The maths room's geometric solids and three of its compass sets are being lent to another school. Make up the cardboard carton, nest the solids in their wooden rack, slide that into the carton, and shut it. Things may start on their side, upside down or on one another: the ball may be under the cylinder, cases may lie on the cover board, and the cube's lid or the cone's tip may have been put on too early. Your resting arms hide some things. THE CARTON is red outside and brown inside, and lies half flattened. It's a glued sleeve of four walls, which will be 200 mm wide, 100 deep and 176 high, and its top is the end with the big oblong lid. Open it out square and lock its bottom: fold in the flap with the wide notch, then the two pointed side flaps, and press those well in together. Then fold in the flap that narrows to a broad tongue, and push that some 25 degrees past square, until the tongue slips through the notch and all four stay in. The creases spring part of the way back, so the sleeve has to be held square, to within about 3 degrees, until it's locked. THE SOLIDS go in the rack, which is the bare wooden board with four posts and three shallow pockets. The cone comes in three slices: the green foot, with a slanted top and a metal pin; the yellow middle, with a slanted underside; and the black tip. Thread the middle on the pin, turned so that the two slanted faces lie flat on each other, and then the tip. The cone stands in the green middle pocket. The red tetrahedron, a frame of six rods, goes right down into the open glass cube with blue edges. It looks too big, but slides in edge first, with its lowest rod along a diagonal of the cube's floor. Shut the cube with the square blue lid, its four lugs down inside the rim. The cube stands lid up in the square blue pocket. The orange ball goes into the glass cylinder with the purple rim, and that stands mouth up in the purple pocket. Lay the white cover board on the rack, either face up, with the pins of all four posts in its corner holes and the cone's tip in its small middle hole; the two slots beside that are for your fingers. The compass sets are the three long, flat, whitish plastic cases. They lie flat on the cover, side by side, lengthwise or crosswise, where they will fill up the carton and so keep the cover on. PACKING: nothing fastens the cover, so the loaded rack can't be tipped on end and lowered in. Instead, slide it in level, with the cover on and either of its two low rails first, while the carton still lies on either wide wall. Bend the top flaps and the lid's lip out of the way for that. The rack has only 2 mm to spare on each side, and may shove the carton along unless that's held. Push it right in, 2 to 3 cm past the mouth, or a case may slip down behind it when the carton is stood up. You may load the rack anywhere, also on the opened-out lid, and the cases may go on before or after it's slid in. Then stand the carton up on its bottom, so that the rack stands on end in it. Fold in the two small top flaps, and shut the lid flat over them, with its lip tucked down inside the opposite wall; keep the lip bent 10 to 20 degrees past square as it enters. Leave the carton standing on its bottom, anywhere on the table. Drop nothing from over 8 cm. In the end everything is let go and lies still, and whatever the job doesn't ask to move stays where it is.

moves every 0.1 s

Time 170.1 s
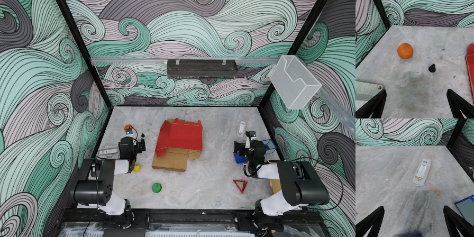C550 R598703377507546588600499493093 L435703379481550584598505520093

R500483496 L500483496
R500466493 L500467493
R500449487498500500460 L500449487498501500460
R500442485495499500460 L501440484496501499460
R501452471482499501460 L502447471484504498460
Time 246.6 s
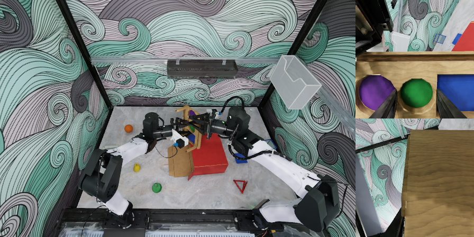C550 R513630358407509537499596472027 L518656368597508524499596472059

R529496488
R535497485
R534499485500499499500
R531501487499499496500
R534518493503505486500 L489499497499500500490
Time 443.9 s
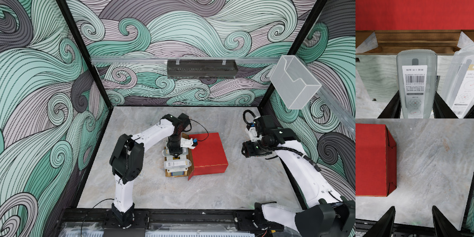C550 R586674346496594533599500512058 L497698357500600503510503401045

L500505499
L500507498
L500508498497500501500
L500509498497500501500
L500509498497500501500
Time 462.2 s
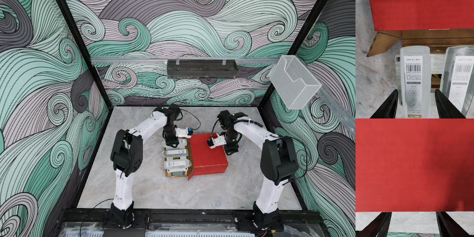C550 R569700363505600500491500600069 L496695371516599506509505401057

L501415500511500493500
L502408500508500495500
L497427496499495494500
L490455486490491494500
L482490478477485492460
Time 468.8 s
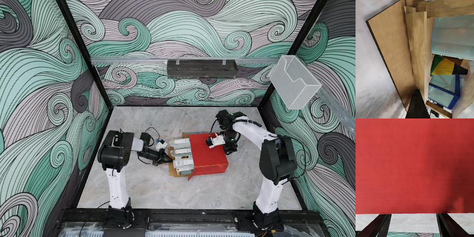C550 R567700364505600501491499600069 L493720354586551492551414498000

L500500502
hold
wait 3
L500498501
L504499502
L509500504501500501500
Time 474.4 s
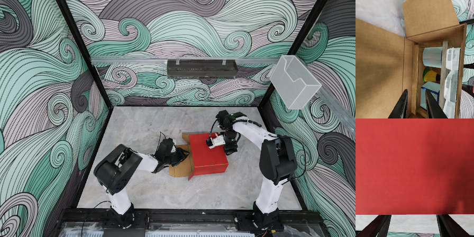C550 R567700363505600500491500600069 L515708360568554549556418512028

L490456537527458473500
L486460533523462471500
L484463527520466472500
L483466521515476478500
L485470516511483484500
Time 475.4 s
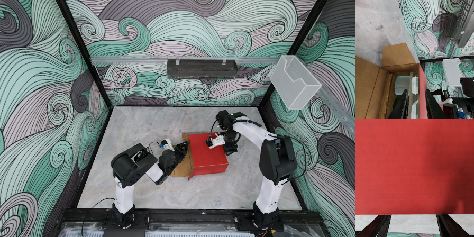C550 R567700363505600500491500600069 L513696369552517584524403505028

L495501501
L497501501
hold
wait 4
L506501496499505500500
L512501493499510500500
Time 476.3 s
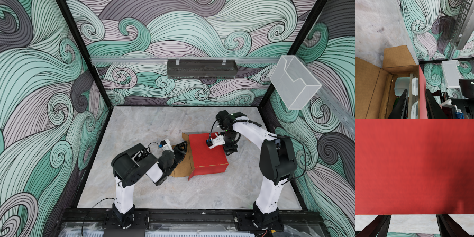C550 R567700363505600500491500600069 L513695369551516584522403505028

L518501488499515499500
L523501484498518499500
L524501481498520499500
L524501480498520499500
L521501481498518499500
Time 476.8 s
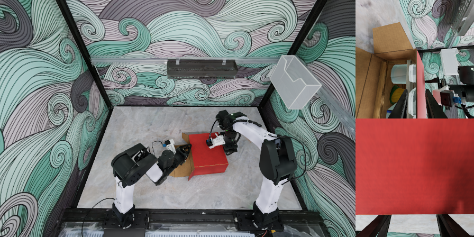C550 R567700363505600500491500600069 L519696365566516573521402503028

L518500483499516499500
L513500487499512500500
L509501491499508500500
L506501494500505500500
L504501496500504501500
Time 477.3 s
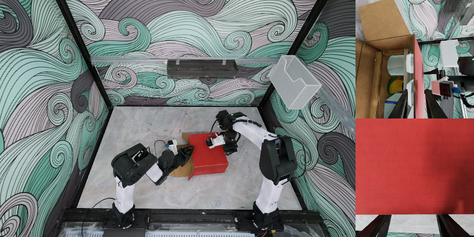C550 R567700363505600500491500600069 L522696362573516566520402502028

L503501497500503501500
L503500497
L502500498
L502500499
hold
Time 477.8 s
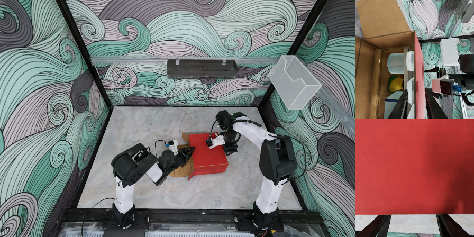C550 R567700363505600500491500600069 L523696361574517565520402502028

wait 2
L500498500
L500497501
L500497501
L500497501
L500497501
L500497501
L500497501
L500497501
L500497501
L500497501
L500497501
L500497500
L500497500
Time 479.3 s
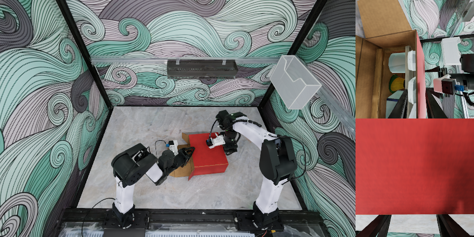C550 R567700363505600500491500600069 L523696361574517564521402502028

L500498501
L500499500
hold
hold
L500500500500500499479
L501499500500500499479
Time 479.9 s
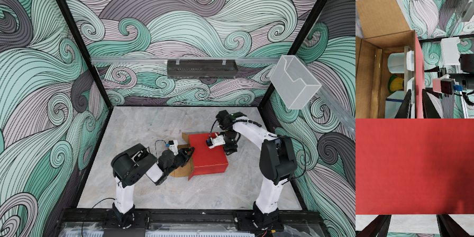C550 R567700363505600500491500600069 L523696361575517564521402502012

L500500500500500499491
hold
hold
hold
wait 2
R505489501 L501499500500500500494
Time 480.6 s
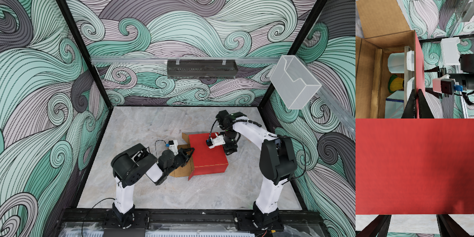C550 R567700363505600500491500600069 L523696361575517564521402502006

R511478501 L500499500500500500494
R512468499502504506460 L500499500500500500495
R515463495502507510460
R515463489503511514460 L497489498
R512465487503513516470 L493478496500501500495
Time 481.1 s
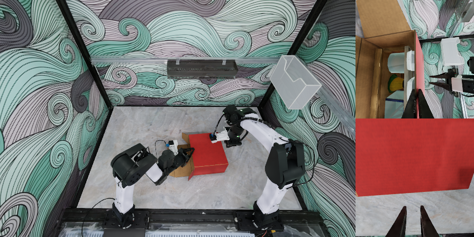C550 R567689364491599506497494600011 L523695360575517564521402502006

R508470486502514518479 L490468494500502502495
R506476484501515519500 L486462493501502504496
R506481485500516520500 L486467492500502511500
R506482487501517521500 L486471493500502517500
R506481489502517522500 L489469494500502519500
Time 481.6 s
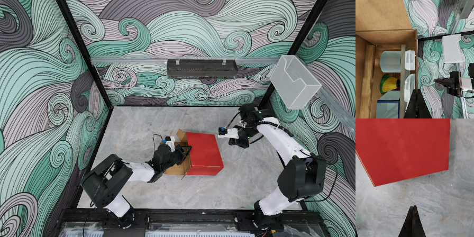C550 R567678358466593513515492599000 L518684357574527561532405504003

R506481492503517522500 L491469497500502521500
R505482493503517522500 L492471498501502521499
R505484495504517522500 L491472498501502521499
R506485495504517522500 L490474498501501522499
R507485496504517522500 L489476497502500522499
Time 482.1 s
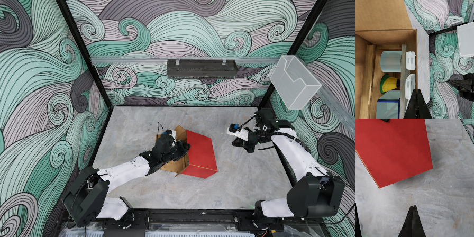C550 R568671354444579526536495593000 L516678355568548556556417503003

R507485498504517522500 L488478498502500523499
R506485499505516522500 L486480498503499523499
R505490501503512515500 L486482499503499524499
R505493503502508509500 L486484499503499524499
R505497506501505504500 L488487501503499524499
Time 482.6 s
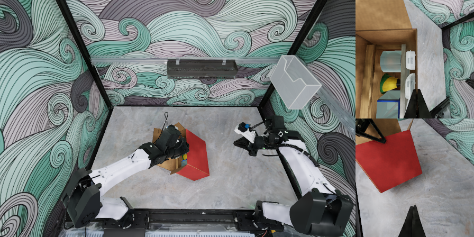C550 R568666352433564536548500588000 L514674353555565553576435500003

R507502505500505501500 L491489504504498525499
R508504504500504500500 L500492505504497524499
R509505503499504499500 L506495505504497525499
R507504502499503499500 L512498506505496525499
R505502501 L515501506505495525499
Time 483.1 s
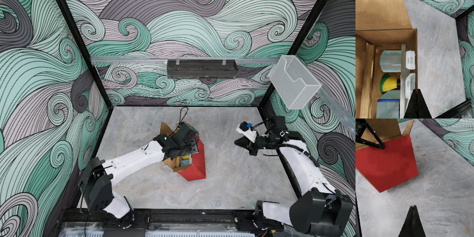C550 R570666353433563538550501587000 L521673353538577552590457497003

R503502501 L515504506505495524499
R502502501 L514506507505495523499
R502502500 L508507507504494520499
R501502500 L503506506504495517499
R501502500 L500506506504495515499
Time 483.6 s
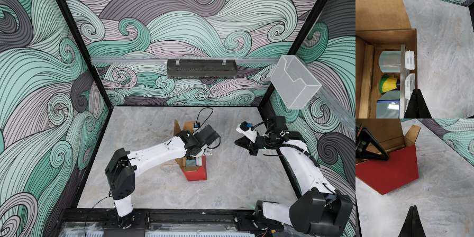C550 R570666353433563539550501586000 L531676352523582553597476495003

R501502500 L499507506504495514499
L500508507504495515499
L500509507504495515499
L500510507504495515499
L499510507504495514499
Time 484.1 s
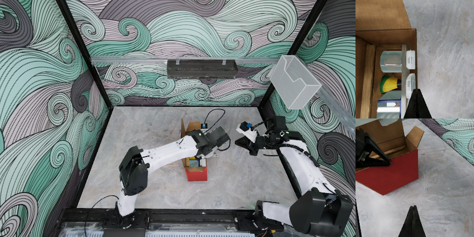C550 R570666353434564539551501586000 L536678352514583553599487495003

L499511507504495514499
L499512507504496514499
L496511507504496512499
L492509507504496510499
L490507507503496508499
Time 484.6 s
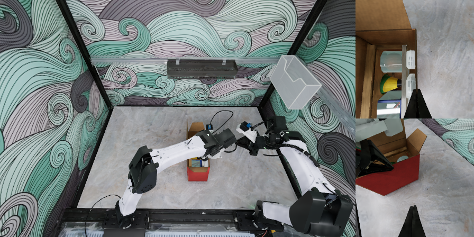C550 R570666353434564539551501586000 L539679352508584554600493495003

L489507507503496508499
L489507507503496508499
L489507507503496507499
L489507507503496507499
L488506507503496506499
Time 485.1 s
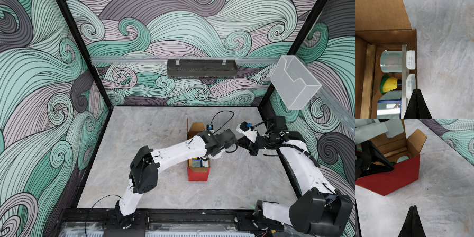C550 R570666353434564539551501586000 L540679352508584554600494495003

L488506507503496506499
L492506506502497506499
L496505504502498506499
L500504502501499505499
L503503501500500504499
L501503501500500503521
L500502501500500502521
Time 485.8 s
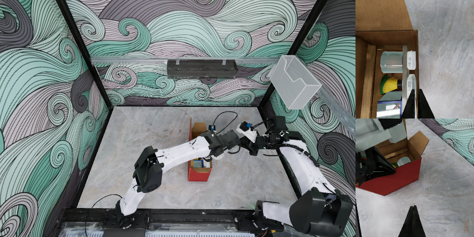C550 R570667353434564539551501586000 L541681352505583555600497496015

L497500500500500502515
L498498498
L499498496
L500499495
L500499495
L499499495
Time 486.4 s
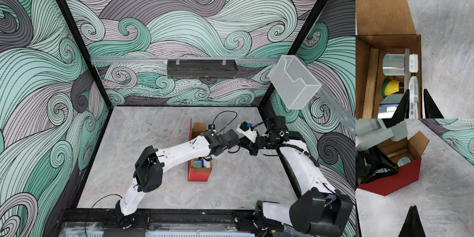C550 R570667353434564539551501586000 L541680354504583556600498497022

L500500495
L500501495
R490506517500501499500 L500493491
R480511534 L499485486
R468517555 L500478483
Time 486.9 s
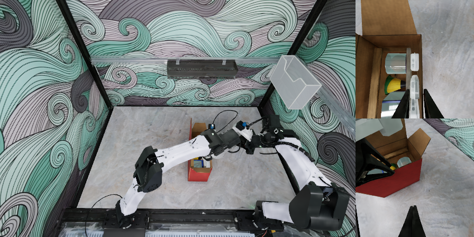C550 R566671357433566535549505587000 L540678352503583555600499496022

R463516571503504498500 L500474480500501499500
R459509581507506499500 L499463479505507497500
R457503584510507500500 L497454479509513496500
R460499576511507502500 L496438478516521494500
R464496567510507502500 L498425479521527491500
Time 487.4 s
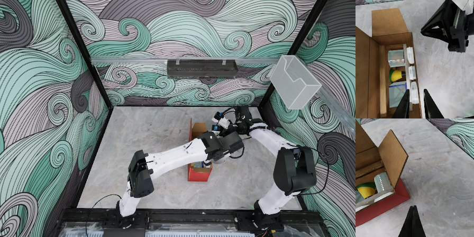C550 R549682381435568533550506586000 L540666343513580558598498481022

R466491548509506502500 L502419481525530490500
R466486533508505502500 L506420482527532489500
R465483521508504502500 L501424484527532490500
R464484517507503502500 L495428484526532491500
R476485516506503502500 L471444492521524493500
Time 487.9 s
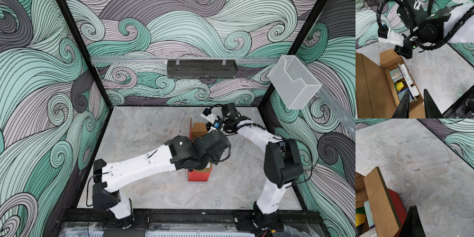C550 R536683388435567537552504585000 L536640335545560566584498445022

R488487516506504502500 L452459498515518493500
R493488513505503502500 L435477505509511496500
R494487512506502502500 L430484508506508496500
R494488511506501501500 L435494507504508497540
R494488510506500501500 L439504506502509498540
